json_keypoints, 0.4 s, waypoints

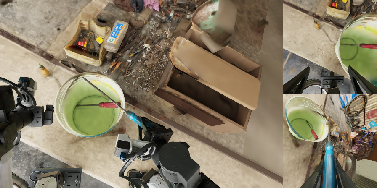R 218 -89 443, 75 33 -57, 63 -13 76, 27. L 275 257 307, 48 -2 -88, -1 -100 2, 92. Camera 144 20 908, 33 -21 -92, 1 -98 22
{"right": {"points": [127.4, -128.5, 511.9, 202.8, -86.1, 425.5, 232.5, -92.1, 461.2]}, "left": {"points": [218.0, 259.3, 412.8, 274.9, 201.1, 308.4, 275.8, 312.8, 306.3]}}

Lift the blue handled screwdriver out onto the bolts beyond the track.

{"right": {"points": [237.3, -132.7, 470.1, 335.2, -109.3, 404.1, 345.0, -120.0, 417.8]}, "left": {"points": [218.0, 259.3, 412.8, 275.0, 201.1, 308.5, 275.8, 312.8, 306.4]}}
